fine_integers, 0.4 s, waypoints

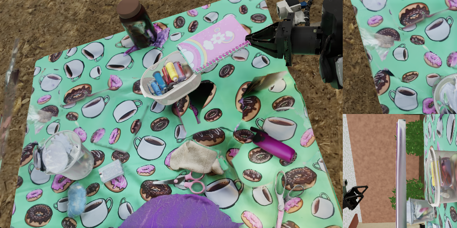R 513 -104 125, 12 99 -1, -3 -1 -100, 5. L 278 449 310, 47 1 -88, -1 -100 -1, 93. Camera -1 -204 724, 45 35 -82, 17 -94 -30
51278,-10378,12487,-15809,1223,-745,539,27805,44872,31005,-30402,124,-7541,9320

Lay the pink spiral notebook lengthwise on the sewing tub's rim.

48349,-643,11199,-16065,796,-676,0,27800,44869,31005,-30403,123,-7540,9320
